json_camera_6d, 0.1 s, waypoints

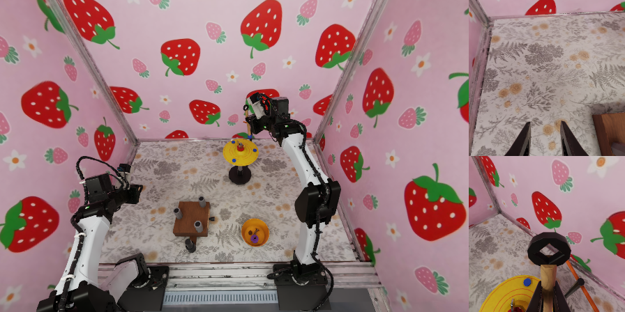R 63 -160 834, -58 -29 76, 77 -50 40, 11. L -402 131 798, 7 -15 99, 100 6 -6, 31. Camera 898, -1 -64 -77
{"right": {"position": [0.063, -0.160, 0.834], "rotation": [-0.265, -0.815, -0.516, 0.767, -0.502, 0.399], "gripper": 0.011}, "left": {"position": [-0.402, 0.131, 0.798], "rotation": [0.048, -0.987, -0.151, 0.996, 0.057, -0.061], "gripper": 0.031}}

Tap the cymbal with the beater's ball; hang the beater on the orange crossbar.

{"right": {"position": [0.063, -0.154, 0.845], "rotation": [-0.271, -0.830, -0.488, 0.773, -0.490, 0.403], "gripper": 0.005}, "left": {"position": [-0.402, 0.131, 0.797], "rotation": [0.049, -0.987, -0.152, 0.996, 0.059, -0.067], "gripper": 0.032}}
